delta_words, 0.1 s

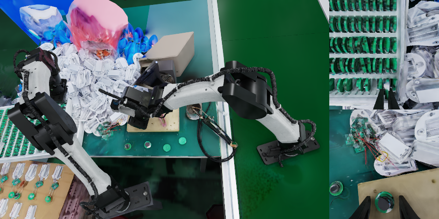R -233 702 328, -57 81 13, 22 -1 98, 41. L -542 648 413, -39 92 -2, -7 -1 100, 7. Camera 755, -14 88 46, 99 15 0

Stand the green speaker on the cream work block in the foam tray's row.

R right 0 open 1 L down 4 tipaway 0 close 5
